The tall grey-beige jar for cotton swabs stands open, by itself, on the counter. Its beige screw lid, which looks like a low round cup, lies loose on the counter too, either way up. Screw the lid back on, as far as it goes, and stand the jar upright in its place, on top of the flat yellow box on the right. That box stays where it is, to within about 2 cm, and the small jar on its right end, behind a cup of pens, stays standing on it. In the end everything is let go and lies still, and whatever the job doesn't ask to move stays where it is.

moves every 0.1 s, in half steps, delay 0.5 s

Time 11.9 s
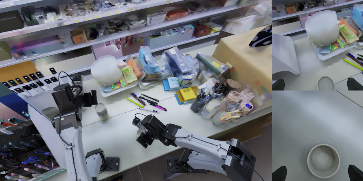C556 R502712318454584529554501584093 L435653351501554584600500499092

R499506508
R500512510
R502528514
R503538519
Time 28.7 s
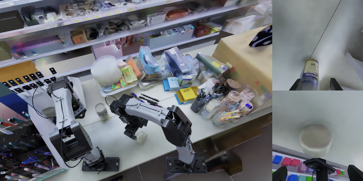C556 R501704317529594480559499581091 L419689336500600499428501570043

hold
R502508498
R502516498498500498500
R503536496497502495500
R499554496495504493500
R501568494491504490500
R503570494491504490500
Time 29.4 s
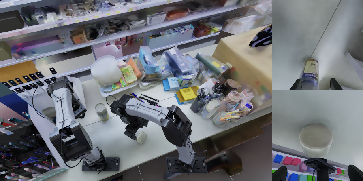C556 R501705316530593479559500581091 L419689336500600499428501570043

R501558496495504493500
R498548498
R498534500
R498526500
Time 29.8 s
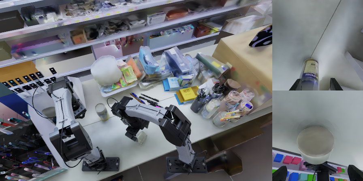C556 R502710315532592477560500580091 L419689336500600499428501570043

R498518500
R496514501
R496512499
R496512501
